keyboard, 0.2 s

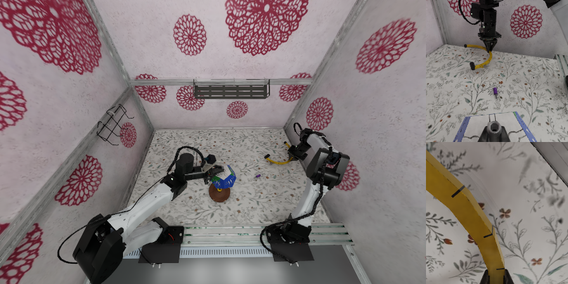R 526 750 471, -2 100 5, 68 5 -73, 11. L 39 558 296, 94 23 26, 27 0 -96, 9. Camera 799, 0 77 64, 100 0 0

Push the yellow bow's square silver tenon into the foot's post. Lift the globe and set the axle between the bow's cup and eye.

R> a17 r2 w8 i4 q2 j1 x11 L> a22 r7 w7 k1 q3 j3 x9
